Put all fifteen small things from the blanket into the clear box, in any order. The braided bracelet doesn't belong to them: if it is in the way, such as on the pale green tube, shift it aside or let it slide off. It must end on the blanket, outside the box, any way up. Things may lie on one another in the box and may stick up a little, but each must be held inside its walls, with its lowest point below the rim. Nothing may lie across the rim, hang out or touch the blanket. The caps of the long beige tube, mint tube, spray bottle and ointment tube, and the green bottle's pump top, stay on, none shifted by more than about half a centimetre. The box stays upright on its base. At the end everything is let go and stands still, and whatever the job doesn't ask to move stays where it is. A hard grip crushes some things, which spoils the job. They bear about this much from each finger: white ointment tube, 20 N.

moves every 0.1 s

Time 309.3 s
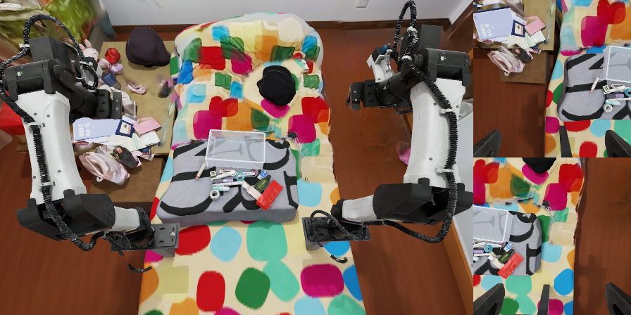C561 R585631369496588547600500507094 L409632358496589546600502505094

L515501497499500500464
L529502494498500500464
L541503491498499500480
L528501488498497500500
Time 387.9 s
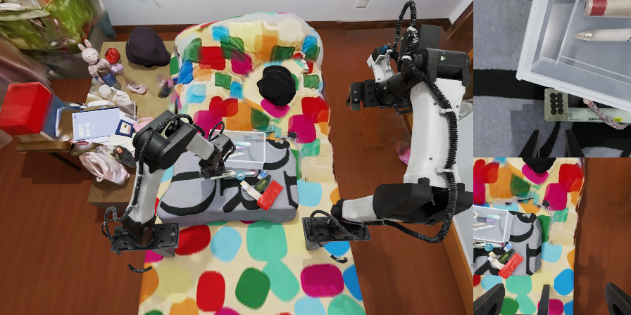C561 R585631369496588547600500507094 L472736361494598517597502523023

L502497505
L502497504
L502498502
L501499501
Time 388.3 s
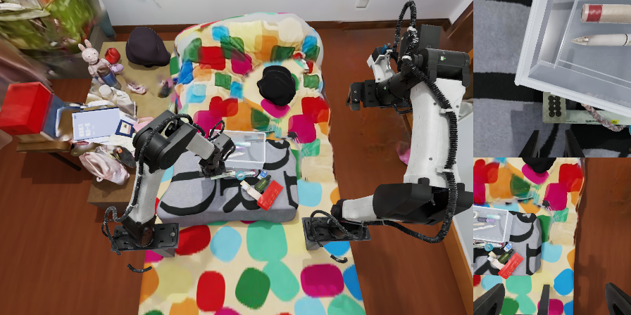C561 R585631369496588547600500507094 L473736362494598518597501523023

hold
hold
L501499506505500501514
L500499511508500502514
L500500513510500503508
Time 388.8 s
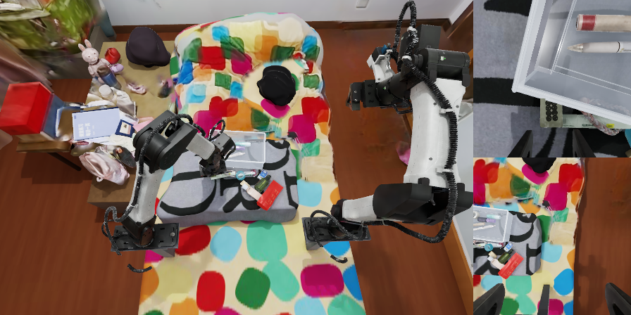C561 R585631369496588547600500507094 L473736365494597523597501523036

L499501511509500503500
L498505505505500502500
L496510501502500502500
L495514497
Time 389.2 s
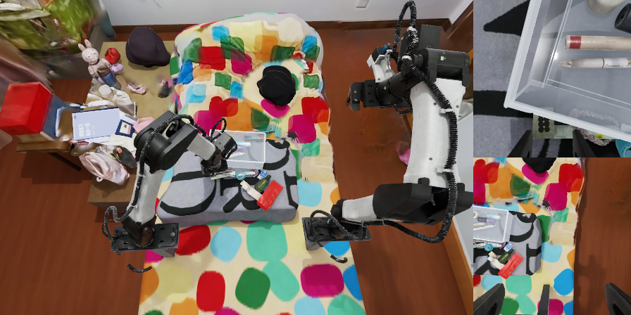C561 R585631369496588547600500507094 L474735368494595529597499523036

L494516495
L495512495
L495509496
L495506496
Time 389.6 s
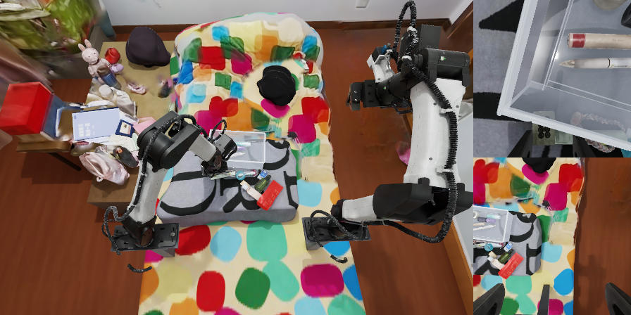C561 R585631369496588547600500507094 L474737368494595529597499523036

L495506495
L495507495
L495507494
L495506494
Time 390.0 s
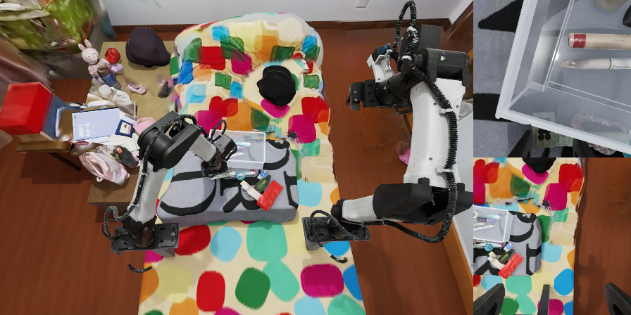C561 R585631369496588547600500507094 L474738368493595529597500523036

L495504495
L497503496
L498502497
L499501498
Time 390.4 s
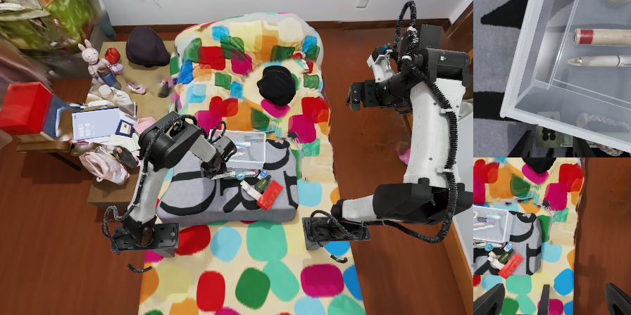C561 R585631369496588547600500507094 L473739367492596529597501523036

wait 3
L500504500
L500507500
L500509500
L500509500
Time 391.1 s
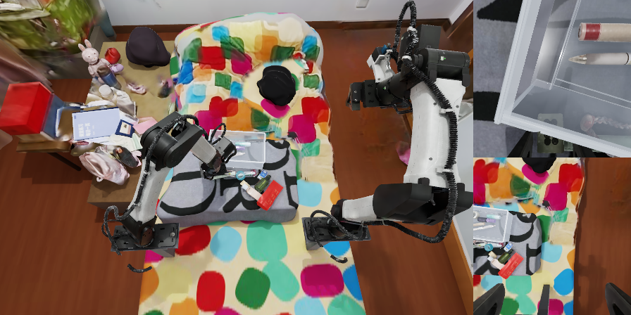C561 R585631369496588547600500507094 L473741366492596528597502523036

L501505501
L501505501
L501506501
L501506501
